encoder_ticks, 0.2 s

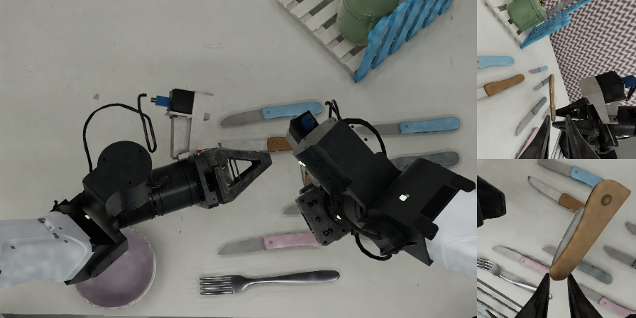R joints 46 76 48 -40 4 15, 206 -99 85, 29 22 -93, 54 -84 -3, 23. L joints -43 93 23 58 25 -62, 244 -20 123, 37 -91 -18, -30 -30 91, 20. Camera -2 -3 853, 32 1 -95, 1 -100 -1
2575,2915,2595,1588,2096,2215,23,1562,3108,2314,2709,2330,1347,20

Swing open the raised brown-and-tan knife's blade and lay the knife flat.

2565,2882,2592,1617,2095,2169,0,1539,3127,2344,2699,2302,1368,20
